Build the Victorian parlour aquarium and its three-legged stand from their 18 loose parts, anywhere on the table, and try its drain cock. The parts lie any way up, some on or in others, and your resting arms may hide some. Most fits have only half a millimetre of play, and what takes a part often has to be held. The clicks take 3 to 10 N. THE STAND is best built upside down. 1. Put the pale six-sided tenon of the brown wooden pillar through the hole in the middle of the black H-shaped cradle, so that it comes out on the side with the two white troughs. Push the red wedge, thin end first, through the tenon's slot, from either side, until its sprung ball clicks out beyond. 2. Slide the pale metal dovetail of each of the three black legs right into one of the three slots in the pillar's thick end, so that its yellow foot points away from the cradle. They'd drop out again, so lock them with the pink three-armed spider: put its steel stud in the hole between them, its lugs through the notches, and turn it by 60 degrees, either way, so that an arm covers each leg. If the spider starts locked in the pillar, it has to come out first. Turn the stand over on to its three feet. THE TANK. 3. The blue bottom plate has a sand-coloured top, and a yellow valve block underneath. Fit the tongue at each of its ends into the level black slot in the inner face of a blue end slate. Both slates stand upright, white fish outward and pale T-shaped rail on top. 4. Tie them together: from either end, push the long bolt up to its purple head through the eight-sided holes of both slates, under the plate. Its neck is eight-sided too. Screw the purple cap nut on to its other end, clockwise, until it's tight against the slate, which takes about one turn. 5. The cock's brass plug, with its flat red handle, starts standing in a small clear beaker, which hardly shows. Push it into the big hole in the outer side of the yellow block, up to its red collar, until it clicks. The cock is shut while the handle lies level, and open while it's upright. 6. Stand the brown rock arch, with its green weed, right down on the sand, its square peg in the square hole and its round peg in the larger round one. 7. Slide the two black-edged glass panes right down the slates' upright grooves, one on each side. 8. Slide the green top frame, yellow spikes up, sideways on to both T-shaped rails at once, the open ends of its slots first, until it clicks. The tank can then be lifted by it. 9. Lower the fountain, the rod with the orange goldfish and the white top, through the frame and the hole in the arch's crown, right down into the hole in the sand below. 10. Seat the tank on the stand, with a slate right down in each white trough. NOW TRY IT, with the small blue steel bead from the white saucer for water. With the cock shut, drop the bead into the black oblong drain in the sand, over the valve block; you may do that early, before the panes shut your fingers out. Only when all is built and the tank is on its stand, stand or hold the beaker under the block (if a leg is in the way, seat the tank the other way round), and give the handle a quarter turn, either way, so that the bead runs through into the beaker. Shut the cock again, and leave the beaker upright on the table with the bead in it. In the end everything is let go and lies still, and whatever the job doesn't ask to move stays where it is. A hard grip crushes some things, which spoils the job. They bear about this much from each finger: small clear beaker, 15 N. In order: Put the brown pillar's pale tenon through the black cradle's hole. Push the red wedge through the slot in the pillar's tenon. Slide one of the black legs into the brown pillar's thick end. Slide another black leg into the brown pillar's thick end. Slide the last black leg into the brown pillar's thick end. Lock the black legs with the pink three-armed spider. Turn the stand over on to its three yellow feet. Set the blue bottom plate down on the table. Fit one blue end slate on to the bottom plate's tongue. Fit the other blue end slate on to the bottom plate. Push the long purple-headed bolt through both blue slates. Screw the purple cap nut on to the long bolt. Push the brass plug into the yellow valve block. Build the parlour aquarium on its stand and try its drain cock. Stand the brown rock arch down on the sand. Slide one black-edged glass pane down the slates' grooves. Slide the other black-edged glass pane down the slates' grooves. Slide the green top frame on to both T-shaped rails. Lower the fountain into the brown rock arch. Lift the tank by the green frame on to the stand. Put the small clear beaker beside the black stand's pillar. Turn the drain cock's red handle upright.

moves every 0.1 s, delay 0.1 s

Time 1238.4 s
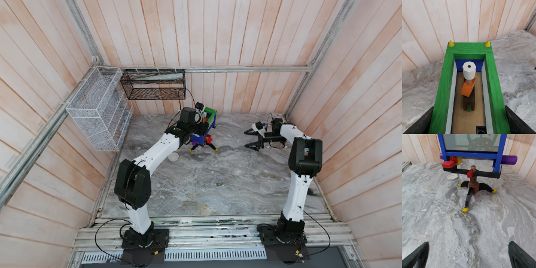C551 R562688396406531513515503599092 L502659404540551576589499454078

L502497504503500498490
L502497504503500499490
L503496503
L502496503
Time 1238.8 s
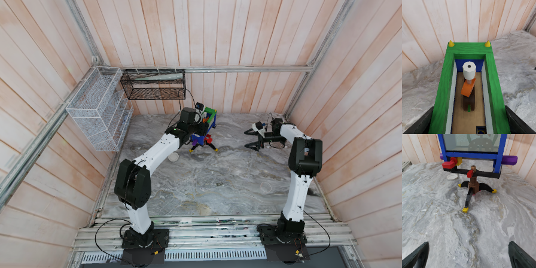C551 R562688396406531513515503599092 L502659404540551576589499454078

L502496504
L501496504
L501496504
L501496504
L501496504
L501496504
L501496504
L502496504
L502498504
L501500504
L501502504
L501504503
L501505503502500499514
L500507502502500499508
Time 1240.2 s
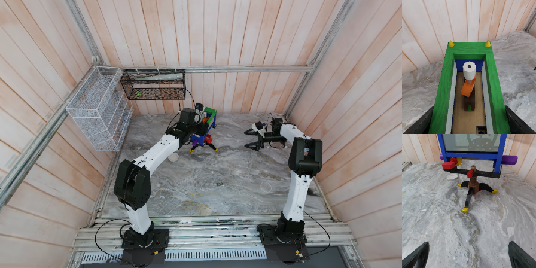C551 R562688396406531513515503599092 L502659404541549577589499454080

L499514499501500500512
L496548492491500505505
L497580493481500509500
L498594496476500512500
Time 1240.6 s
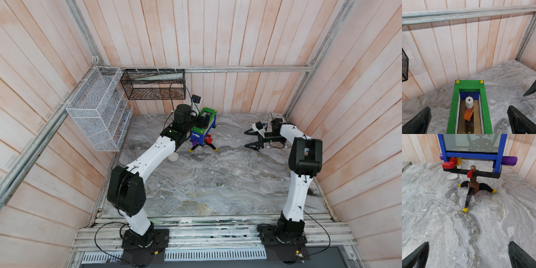C551 R562688396406531513515503599092 L502641404545525586589500454092

L498591497475500512500
L499587497476500512500
L499588497476500512500
L499588497475500512500
